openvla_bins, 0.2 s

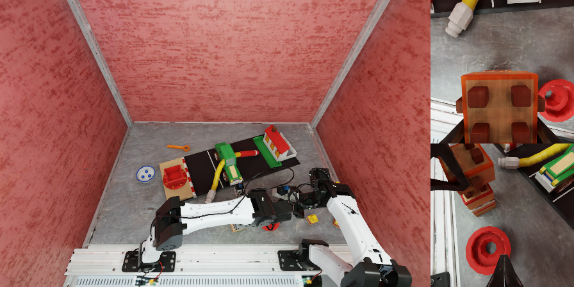R 249 242 766, -69 32 64, 22 -75 62, 0. L 106 273 737, -9 32 94, 96 -22 17, 63. Camera 886, 1 -63 -78

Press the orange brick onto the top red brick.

128 128 128 128 128 128 0 128 128 128 128 128 128 60
